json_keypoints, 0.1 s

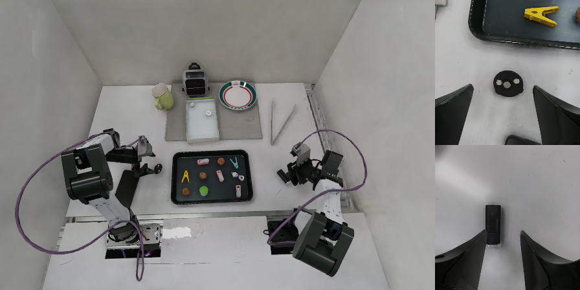R 223 -326 72, 66 37 -65, 52 -86 4, 42. L 279 252 68, 12 -83 -54, -99 -12 -4, 74. Camera -160 4 969, 50 -2 -87, -3 -100 1
{"right": {"points": [143.5, -370.2, 150.8, 206.6, -299.0, 71.3, 238.7, -352.2, 73.5]}, "left": {"points": [264.3, 351.6, 133.2, 232.3, 246.3, 66.3, 325.3, 257.4, 70.0]}}

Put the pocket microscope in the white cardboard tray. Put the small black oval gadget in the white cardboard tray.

{"right": {"points": [137.8, -363.7, 143.0, 198.0, -285.5, 67.9, 232.6, -337.0, 67.8]}, "left": {"points": [259.3, 353.1, 129.1, 225.5, 244.1, 69.3, 318.6, 256.7, 67.4]}}
